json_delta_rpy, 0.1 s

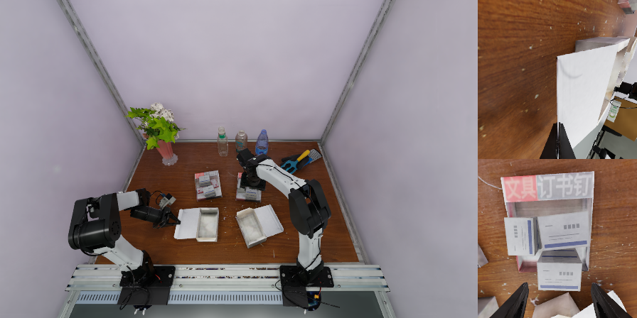R 357 -110 106, 22 0 -98, -14 -99 -3, 66. L 206 230 48, -2 -76 -65, 1 -65 76, 1. Camera -120 -47 889, 64 0 -77, 0 -100 0

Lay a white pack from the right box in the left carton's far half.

{"right": {"position": {"x": 0.6, "y": -0.2, "z": 0.4}, "grip": 0.71}, "left": {"grip": 0.00}}
